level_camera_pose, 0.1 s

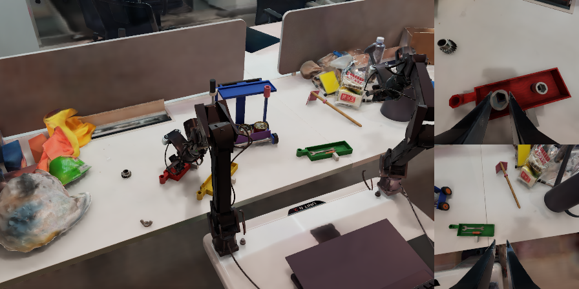R 564 704 1204, -17 82 54, 96 0 29, 17. L -142 892 1079, -47 76 44, 66 -2 75, 27. Camera 930, 0 60 80, 100 0 0
R641676551483582554596500529017 L464723520453576544566498575027

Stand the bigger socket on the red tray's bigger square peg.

R641676551483582554596500529016 L465724520454577544567497574011
